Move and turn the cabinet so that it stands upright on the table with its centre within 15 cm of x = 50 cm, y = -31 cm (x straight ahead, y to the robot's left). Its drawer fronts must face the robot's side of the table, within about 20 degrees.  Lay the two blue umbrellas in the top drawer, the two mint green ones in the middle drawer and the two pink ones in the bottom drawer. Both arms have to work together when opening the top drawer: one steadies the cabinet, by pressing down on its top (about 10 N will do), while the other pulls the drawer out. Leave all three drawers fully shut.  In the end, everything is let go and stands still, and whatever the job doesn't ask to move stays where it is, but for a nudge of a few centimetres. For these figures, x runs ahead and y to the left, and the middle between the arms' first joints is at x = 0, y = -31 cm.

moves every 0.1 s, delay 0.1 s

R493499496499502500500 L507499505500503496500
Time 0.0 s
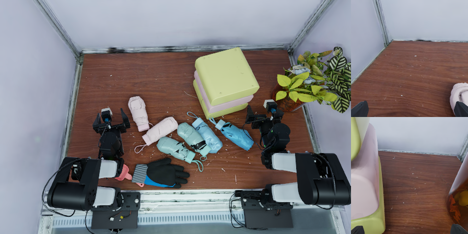C569 R585707343499525597600493502088 L423705335472517594596510527088

R485498491498505501500 L514498509500507492500
R475497482496510502489 L531494518498514482500
R471497475495514503488 L546488525498520474500
R471502472492519504476 L559485527495525468500
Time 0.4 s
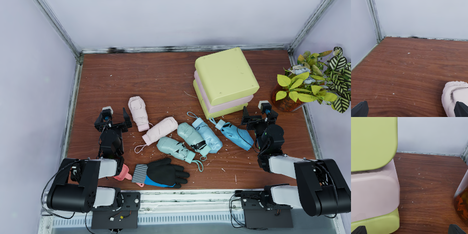C569 R574704340500525597600494502077 L429703339483521596598498518088

R475510471489522504482 L564492523491527466500
R476512476487524504475 L567497517486529465500
R476506481489526503483 L568497514483530465500
R475500485492526502477 L569493513482530465495
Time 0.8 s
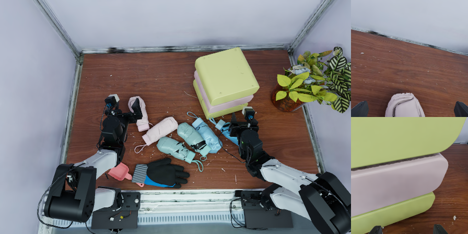C569 R560705333507533594600498494047 L445700346511527596596471497088

R475500485494525500485 L569492512481530466495
R477501486495524497480 L570493511480531467500
R478498488498522496487 L568492511479531467500
R478495491501521495484 L568487512479531467500
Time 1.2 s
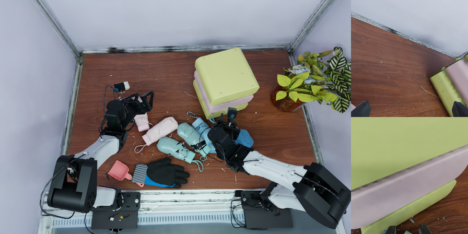C569 R542703330521540589597501476017 L466696354551531581574436478084

R479493492503520494491 L567482513479531467500
R481492494505519493489 L566479513479531467500
R483491495506517492494 L565477513479531468500
R487490498507516491500 L564476512477531469500
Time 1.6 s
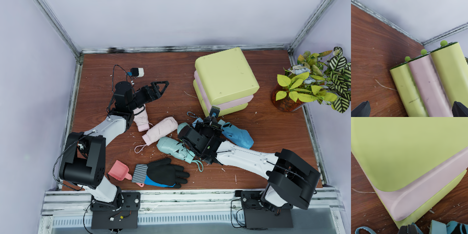C569 R529702331535539585592502462000 L485692362579523557542412477084

R489490500508515490500 L564473511477532471500
R491489502509514488500 L560470507477531474500
R493489503510512487500 L556469504478530477500
R497489503509510487500 L542475498482525483500
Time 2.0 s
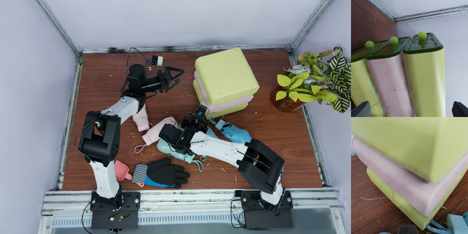C569 R520702334547533582586504449000 L504686369596508528511401491084

R500488502509507487500 L530482495487519488500
R505487499507504488500 L516489493492512493500
R507487497504501488500 L508492495496507496500
R508487495502500489500 L504494497500505498500
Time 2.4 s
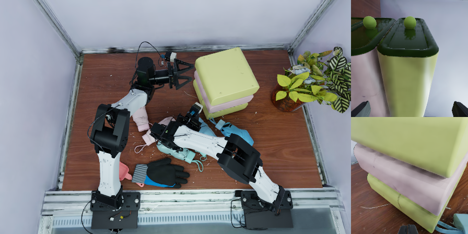C569 R519702335554527580582505443000 L511683368599502514501400503084

R505488497502499490500 L503495499502503498500
R503490498502498491500 L503496500503503499500
R502493498501498491500 L503497500503502499500
R502495498500498492500 L502498500
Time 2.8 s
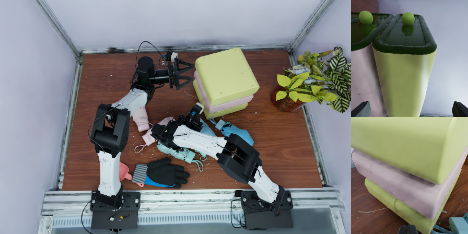C569 R520700335555524580581504442000 L512682368599501513501400503084

R501497498500498493500 L502499499
R501497499500499496500
R501498499
hold
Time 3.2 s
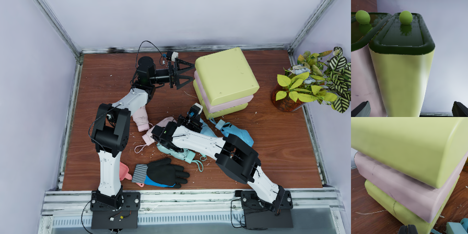C569 R520699334555520581583500444000 L512681367599500511500400502084

hold
hold
hold
R502502504 L503502503
R504503507 L506503505
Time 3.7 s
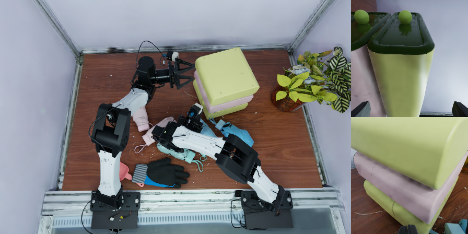C569 R520699334555520581583499444000 L512681367599500511500400501084

R507504512 L510505507
R510503514 L513507508
R512499517 L512507508
R510493519502500504500 L511507508
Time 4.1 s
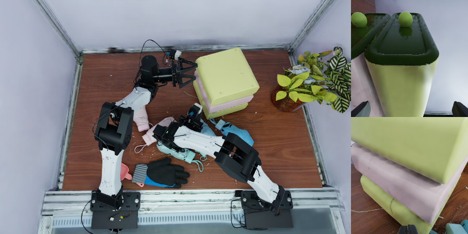C569 R522704337556521580583494444000 L516682369600499509499400500084

R507489518503500505500 L506506506498498501500
R505488517504500505500 L502505505497497501500
R503489512504499504500 L500504504497497501500
R502489508503499504500 L499504504497497501500
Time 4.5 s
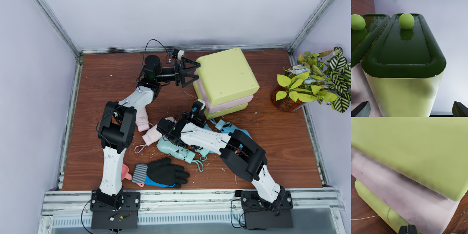C569 R525704341556521580583495444000 L518683370600499509499400499084

R501487505503500504500 L499504503497498501500
R500486505504500505500 L499504503497498501500
R501486504504501505500 L500504502497498501500
R501486504504501505500 L500503502
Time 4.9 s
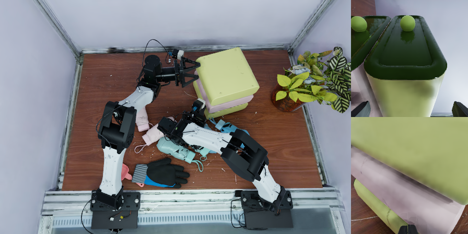C569 R524704341555521581583495445000 L518683370599500511500400500084

R501487503503501504500 L500502501
R501491502502500503500
R501495502
hold
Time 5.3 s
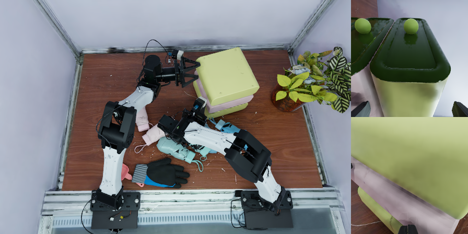C569 R524701342555521581583499444000 L518684371599500512500400502084

R501503500
R501504499
R501504499
R501504499
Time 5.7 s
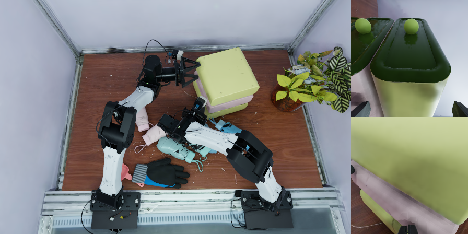C569 R524700342554521581583500444000 L518684371599500512500400502084

R500503499
R500502499
R500502500
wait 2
L503500500
L507500500
L507500500
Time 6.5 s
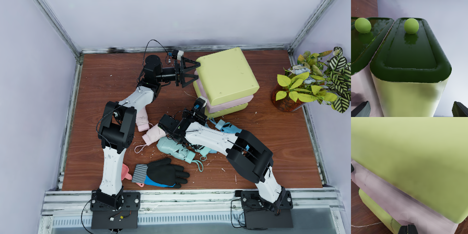C569 R525701342555521581583499444000 L518684371599500511500400502084

L505500501
L502500503
L499499505
L499499504
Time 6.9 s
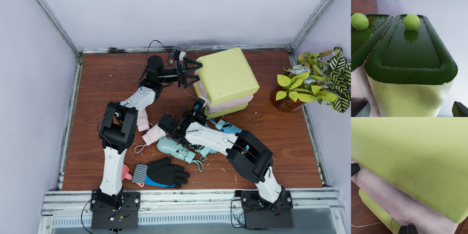C569 R525701342555521581583499444000 L520684370599500511500400502084

L499500504
L500501502
L500502501
hold
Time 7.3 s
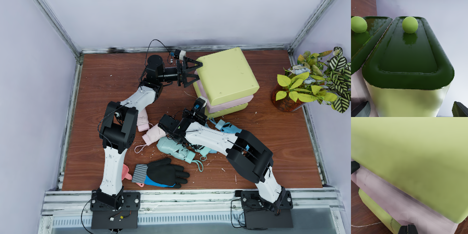C569 R525701342555521581583499444000 L520684371599500511500400502084

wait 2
L503500500
L506500500
L508500501
L510500501
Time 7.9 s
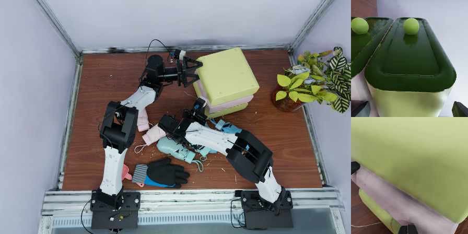C569 R525701342555521581583499444000 L520684371599500512500400502083

L509500499
L507502498
L505502498
L505502498
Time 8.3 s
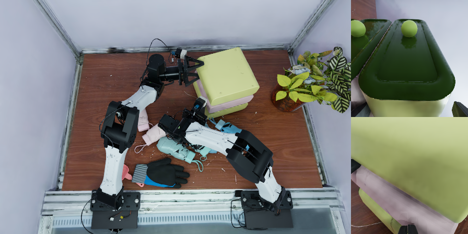C569 R525701342555521581583499444000 L521683372599500512500400501083

L505502498500501500469
L505502498500501500469
L504497497501501500480
L504497497501501500480
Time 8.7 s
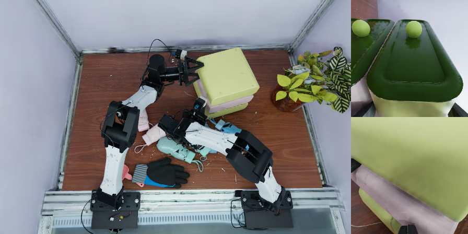C569 R525701342555521581583499444000 L521684372599501512500400503073

L504497497501501500480
L504497497
L503497497
L503497497
L502498497
L502498498
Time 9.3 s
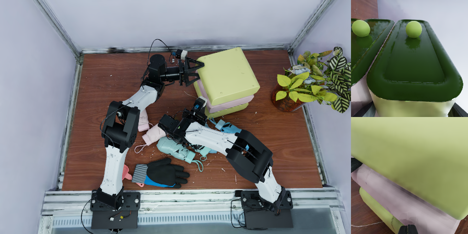C569 R525701342555521581583499444000 L522684372599501512501400503073

L501498498
L501498498
L500498499
L500498499
L500498499
L500498499
L500498499
L500498499
L500498499
L500498499
L500498499
R503502500 L499501499501499499490
R505503500 L499503498501498499490
R507502500 L498503497501495499490
R507497500 L497503497501492500490
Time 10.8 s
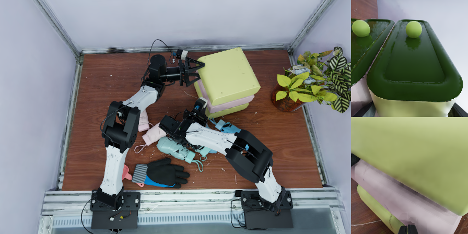C569 R526704342555521581583496444000 L522685372599500513500400503073

R508493500502496502500 L497503496501487500490
R510489500502492503500 L496503495501484500490
R512483503503486505500 L494503495501479500490
R510480509504483507500 L491503497501476500490
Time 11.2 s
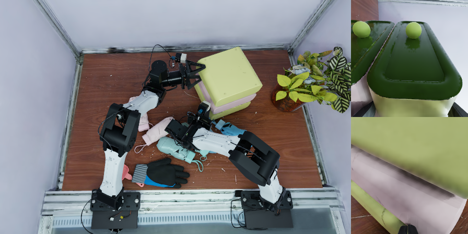C569 R532707339550522584586492450000 L524685369597501526500400502073

R509479515504479507500 L487503500501471500490
R509478520505477507500 L484503503501468501490
R510476524506473507500 L481503505501463501490
R511474527507471507500 L480503506501460501490
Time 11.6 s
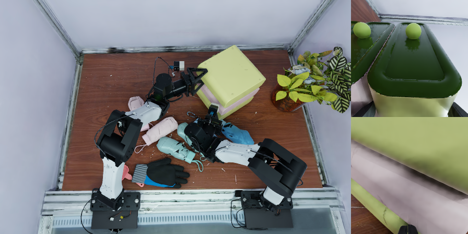C569 R538709339531526591595491470000 L525685365587500549499400502073

R510470530508471507500 L478503507501458501490
R507466532510472508500 L475503509501457501490
R502462534511474509500 L472503511500456502490
R498457535513476510500 L470503513500456502490
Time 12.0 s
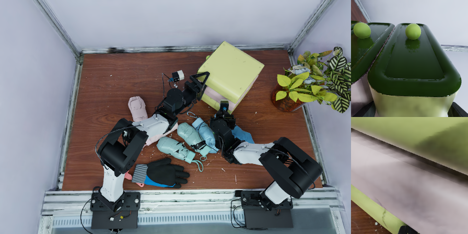C569 R547713346509534594599490494000 L527685362566500575499400501073

R492455537514476511500 L468503515500455502490
R491455538515477511500 L468503515500456502490
R489455542515478510500 L469503517500456502490
R488455545515478509500 L470503519500456502490
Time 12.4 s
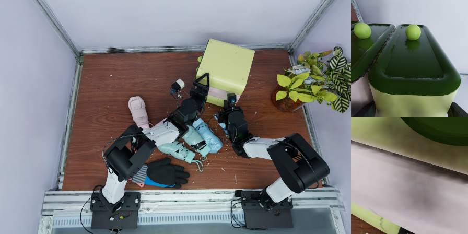C569 R550713353491536593599494511000 L526685362536500593498400501073

R484455546515479508500 L469502519500458502490
R482455544515479508500 L469503517500460503490
R480456541515480507500 L470502516500463503490
R479456538515482506500 L471503515499465502490
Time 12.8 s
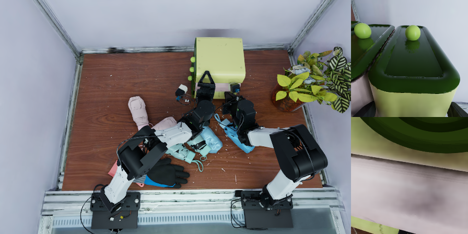C569 R550713364476535590597499526000 L525685365504500600498400500072

R480456534515483506500 L473502514499469503490
R481456531515485505500 L473502513499472503490
R481456527515486505500 L474502511499476502490
R482457524515488505500 L475502510499479503490
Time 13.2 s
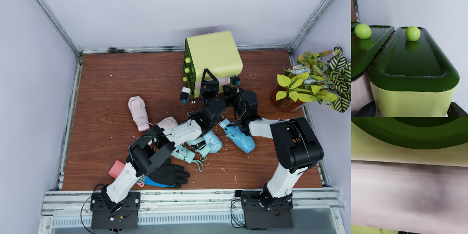C569 R549713372467535588594501535000 L524685368483500599499400500072

R484457520515490504500 L476502509499482503490
R486457517515492504500 L478502508499485503490
R490457512515495504500 L479502508499488502490
R493457509515497504500 L480502508499490502490
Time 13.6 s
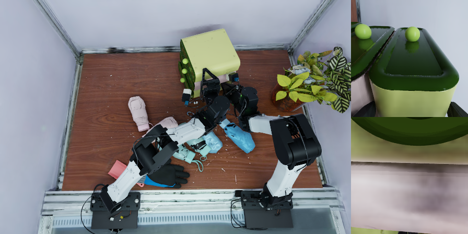C569 R547713373463535586592502539000 L523685368475500597499400500072

R494457509515497504500 L480502509499491502514
R494457509515497504500 L480502509499491502508
R494457509514497504500 L483502506499492502506
R494457509514497504500 L486507506499495502500
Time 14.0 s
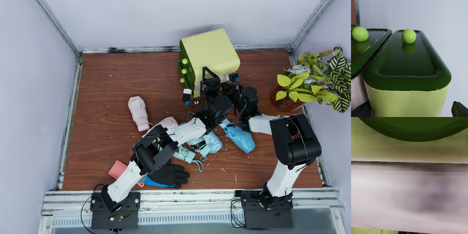C569 R547713373462534586592502539000 L522683368472500596500400500081

R494458509514497504500 L489506506499496501500
R500500500500500500500 L500500500500500500500
R500500500 L500500500500500500500
hold
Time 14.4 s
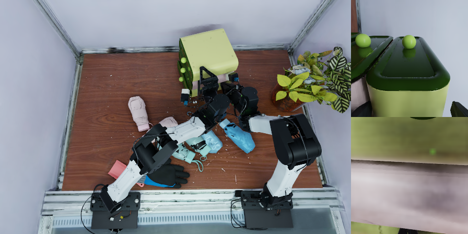C569 R547713373461534586591502541000 L520684368469500595501400500080

hold
hold
hold
hold
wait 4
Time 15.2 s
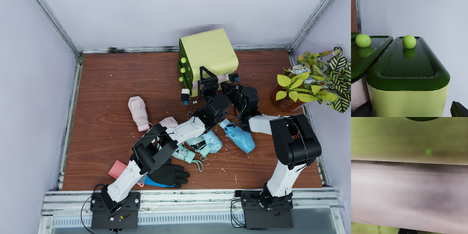C569 R547713373462534586592502540000 L520684368469500595501400500080

R502495494504501502500 L504500490
R504490487508502503500 L507499480
R507477485515504504500 L507498472499502502500
R509468486519505506500 L504497467498504505500
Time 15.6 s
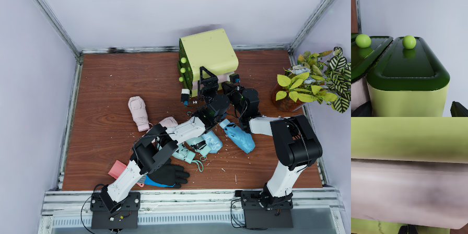C569 R548711372463531588592501539000 L520684368468500595501400500080

R507465495519505506500 L498490468497515513494
R504467500517504506500 L489479474497524518494
R502478501511503505500 L484471482500532521491
R500490498506501503500 L484466491502538521493
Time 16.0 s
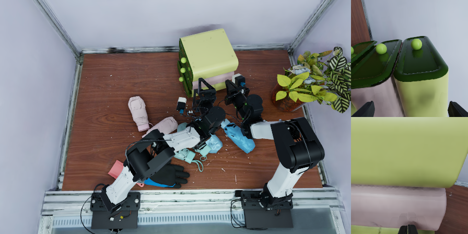C569 R550700371467512594594498534000 L514686357480502598522403507072

R500499497 L487471497505541522491
R499503496 L493477497507543523494
R499505496 L502481496509545523492
R499506496 L508482494511546523495
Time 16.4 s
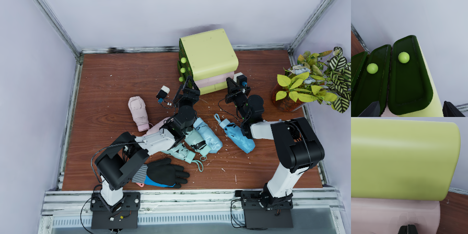C569 R551698371467509594594498533000 L503681359511501599545411496061

R499507496 L511481495513545523492
R499507496 L512481494514545524495
R498506498 L512484497515545525492
R498505499 L512489499515545527494
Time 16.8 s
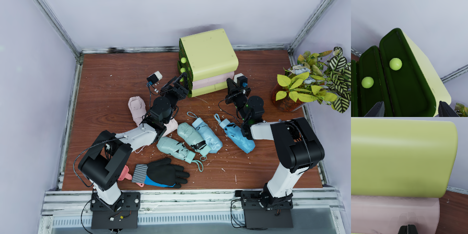C569 R551699371467509594594499533000 L498679364539500592559423475053

R498504500 L511494506515544529491
R498504500 L512496511515544530494
R499504500 L510511514514543532495
R499504500 L508526513512542534500
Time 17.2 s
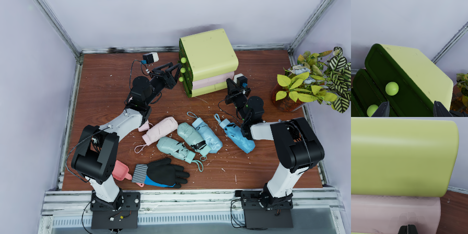C569 R550699370467508594594499533000 L494673374565501576565448445043

R499504500 L507534508511541532500
R500504500 L507534504511540529500
R500504500 L508532497511539525500
L508530492511538521500
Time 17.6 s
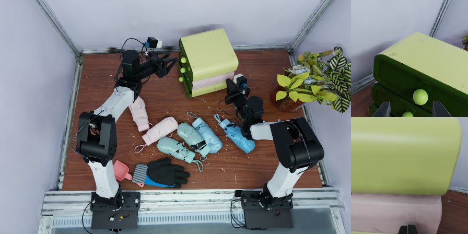C569 R550700370467509594594499534000 L491678387583518552555483418042

L508527485509533515500
L507523480506529510500
L507519477501521505500
L507512479498515501500
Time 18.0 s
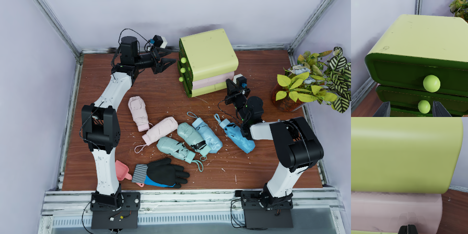C569 R550700370467509594594499534000 L491683388590527535536502407042

L507508481496511499500
L507504485496509497500
L507502487496507497500
L507502488496507496500
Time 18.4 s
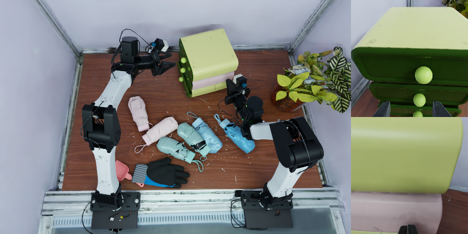C569 R550700370467509594594499534000 L491684386590529532532503405042

L506502490496506497500
L505502492497504497500
L504501495498503498500
L503499497
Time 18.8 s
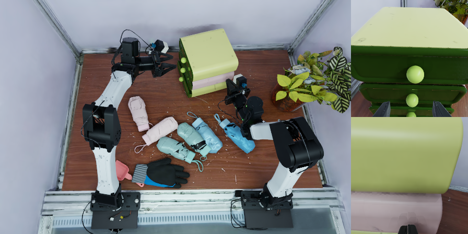C569 R550700370467509594594499534000 L492685384593527526528499404042

L502499499
hold
hold
hold
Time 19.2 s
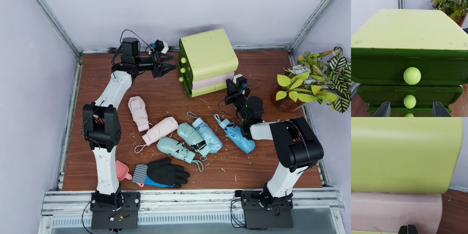C569 R550700370467509594594499534000 L492684383593527525527499404042

R500501502 L505500502
R501502504500501500500 L510500503
R501502504 L515500505
R500499504 L519498507
R500495504 L522496508502498501500
